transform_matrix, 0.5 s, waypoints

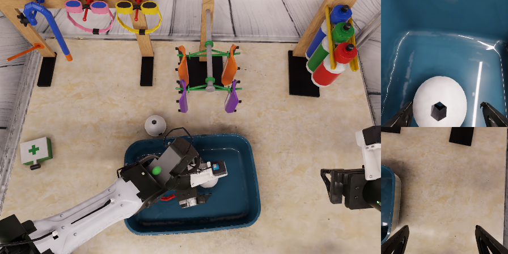R 252 -329 218, 52 6 -85, 10 -100 -1, 87. L 255 -38 47, 9 -62 -78, -98 -19 3, 88. Camera 154 -4 754, 34 1 -94, 2 -100 0
right matrix: 0.851 0.096 0.517 0.252 0.077 -0.995 0.058 -0.329 0.520 -0.009 -0.854 0.218; gripper: 0.087
left matrix: 0.171 -0.981 0.093 0.255 -0.761 -0.192 -0.619 -0.038 0.625 0.035 -0.780 0.047; gripper: 0.088

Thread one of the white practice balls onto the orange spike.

right matrix: 0.851 0.097 0.516 0.252 0.078 -0.995 0.059 -0.329 0.520 -0.010 -0.854 0.218; gripper: 0.088
left matrix: 0.174 -0.975 0.137 0.264 -0.759 -0.221 -0.613 -0.046 0.628 0.003 -0.778 0.042
